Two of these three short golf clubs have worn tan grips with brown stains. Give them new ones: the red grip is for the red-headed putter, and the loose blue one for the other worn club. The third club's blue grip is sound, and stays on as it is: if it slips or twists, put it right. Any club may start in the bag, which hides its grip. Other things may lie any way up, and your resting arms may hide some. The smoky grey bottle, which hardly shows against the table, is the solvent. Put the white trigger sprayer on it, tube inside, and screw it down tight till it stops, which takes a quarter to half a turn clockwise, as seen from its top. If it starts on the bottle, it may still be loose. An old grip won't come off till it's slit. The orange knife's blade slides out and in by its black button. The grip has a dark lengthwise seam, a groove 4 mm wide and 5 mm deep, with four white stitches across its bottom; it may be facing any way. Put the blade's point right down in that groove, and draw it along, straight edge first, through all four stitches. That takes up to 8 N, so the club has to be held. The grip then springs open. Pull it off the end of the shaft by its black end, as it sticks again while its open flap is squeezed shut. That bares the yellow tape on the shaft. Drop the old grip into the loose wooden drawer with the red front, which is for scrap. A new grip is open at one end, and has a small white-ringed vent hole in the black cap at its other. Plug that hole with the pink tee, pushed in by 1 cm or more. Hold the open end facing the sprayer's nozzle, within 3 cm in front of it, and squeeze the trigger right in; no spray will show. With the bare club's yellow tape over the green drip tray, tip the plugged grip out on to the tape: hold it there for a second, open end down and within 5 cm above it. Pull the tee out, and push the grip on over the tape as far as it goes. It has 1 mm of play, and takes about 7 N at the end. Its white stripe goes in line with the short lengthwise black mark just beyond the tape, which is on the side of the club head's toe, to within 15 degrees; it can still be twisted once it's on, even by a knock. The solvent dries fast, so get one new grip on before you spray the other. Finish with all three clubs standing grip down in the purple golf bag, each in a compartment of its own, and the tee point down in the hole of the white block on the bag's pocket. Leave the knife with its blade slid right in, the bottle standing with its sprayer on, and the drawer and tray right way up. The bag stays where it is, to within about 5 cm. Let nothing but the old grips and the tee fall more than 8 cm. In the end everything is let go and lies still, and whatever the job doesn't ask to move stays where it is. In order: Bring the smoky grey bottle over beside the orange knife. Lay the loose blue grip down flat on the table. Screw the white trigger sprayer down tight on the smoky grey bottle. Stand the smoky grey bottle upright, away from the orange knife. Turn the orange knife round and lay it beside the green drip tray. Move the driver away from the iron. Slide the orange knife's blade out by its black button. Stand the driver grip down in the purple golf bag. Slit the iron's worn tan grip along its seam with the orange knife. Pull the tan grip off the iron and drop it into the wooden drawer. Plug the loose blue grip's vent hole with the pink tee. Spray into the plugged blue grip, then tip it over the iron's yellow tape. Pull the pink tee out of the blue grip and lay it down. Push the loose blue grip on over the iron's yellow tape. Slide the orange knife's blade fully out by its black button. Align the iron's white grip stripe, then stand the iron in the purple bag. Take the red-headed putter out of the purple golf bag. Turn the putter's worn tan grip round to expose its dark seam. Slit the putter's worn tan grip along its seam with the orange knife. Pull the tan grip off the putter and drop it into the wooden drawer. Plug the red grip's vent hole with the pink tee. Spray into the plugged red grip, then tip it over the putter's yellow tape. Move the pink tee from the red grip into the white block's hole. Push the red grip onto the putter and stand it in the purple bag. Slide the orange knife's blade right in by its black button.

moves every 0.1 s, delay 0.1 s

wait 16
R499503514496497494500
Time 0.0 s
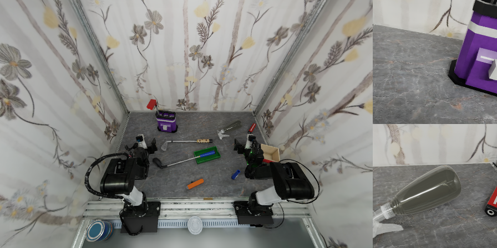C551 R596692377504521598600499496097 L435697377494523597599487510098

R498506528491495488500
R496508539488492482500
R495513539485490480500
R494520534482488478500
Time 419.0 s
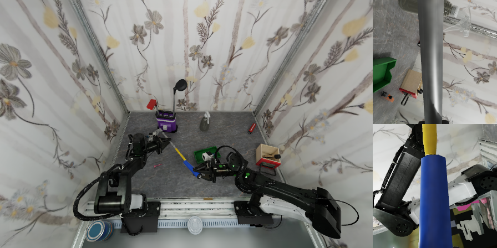C551 R509657311400507498508595469025 L478677365584519551503405531011

R501501508501505500490 L501495497502503499490
R501501504 L499496499
R501500502 L497497503
L496497504502497501490
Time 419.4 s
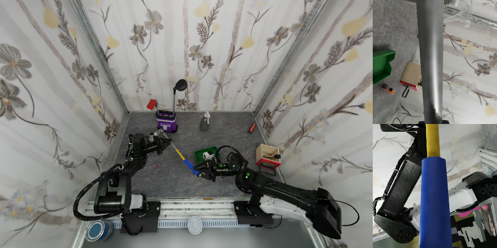C551 R509658313400509503507595469025 L479677363587518546503405530011

L495498505502496501490
L495498506502496501490
L495498506502496501490
L495498506502496501490
R498499499502501501490 L495498506502496501490
R496500499502503501490 L495498506502496501490
R494501499502505501490 L495498506501496501490
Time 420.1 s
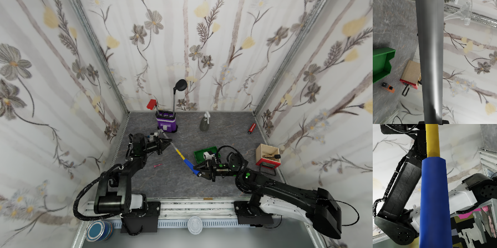C551 R509658313400509505507595469025 L479676362587517546503405530011

R493501499502505501490 L495499506501496501490
R492502502501504501490 L495499506501496501490
R492502505 L495499506501496501490
R492502507 L495500506500496501490
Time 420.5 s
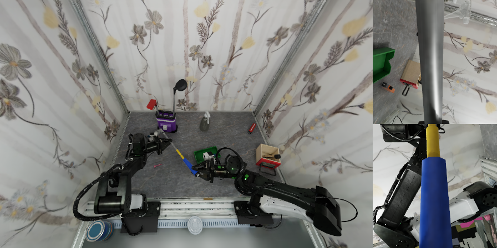C551 R507659315401509511505595469025 L479676362587517546503404529011

R492501507 L495500506500495501490
R492500506 L494500507499495501490
R492499504501497501490 L494500507499495500490
R493498503500497501490 L495500506499496500490
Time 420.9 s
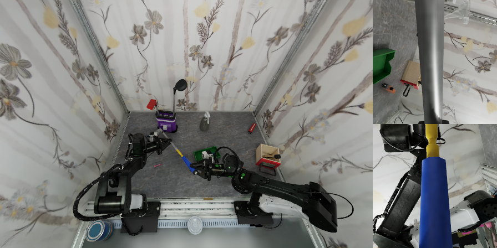C551 R505661318401508513504595470025 L479676363587517546504404528011

R493498504500497500490 L496500505499496500490
R492499505499496500490 L497500505499496500490
R492499506499497500490 L498500505499496500490
R493499504499497500490 L498500505499496500490
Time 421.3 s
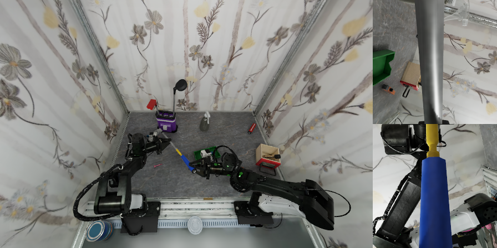C551 R504661320401508512504596471025 L479676363587517547503404528011

R495498500499497500490 L498500505499497500490
R496498499499497500490 L498500505499496500490
R497498498499497500490 L498500505499496500490
R497498498499497500490 L498500505499496500490
R497498498499497500490 L498500505499496501490
R497498498499497500490 L498500505499496500490
R497498498499497500490 L498500505499496500490
R497498498499497500490 L498501505499496501490
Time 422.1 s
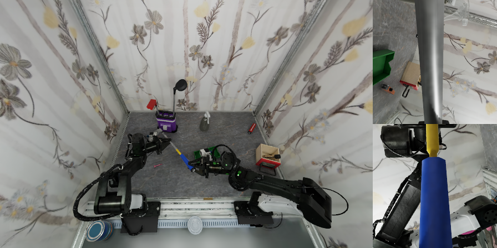C551 R503661321401508513504596471025 L479676363587517547503404529011

R498498497499497500490 L498501505499497501490
R498498495499497500490 L497501505500496501490
R499498495 L497501505500496501490
R499498495499497500490 L497501505500496501490
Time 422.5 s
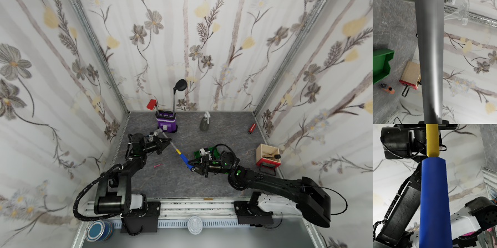C551 R503661321401509513505596471025 L479676363587517546503404529011

R496500502500497500490 L497501505499496501490
R494503509500497500490 L497501505499496501490
R492505513500497500490 L497501505499496501490
R492505514501497501490 L497501504500497501490
R491505513 L499500503
